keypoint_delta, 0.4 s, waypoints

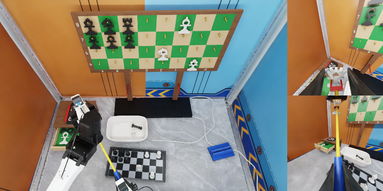R -121 907 195, -52 2 85, 85 -4 52, 18. L -271 695 429, -50 17 85, 87 2 50, 53. Camera 1129, -1 82 57, 100 1 0

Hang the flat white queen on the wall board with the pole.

R500500500515499509485501491 L501502499497502497504501503
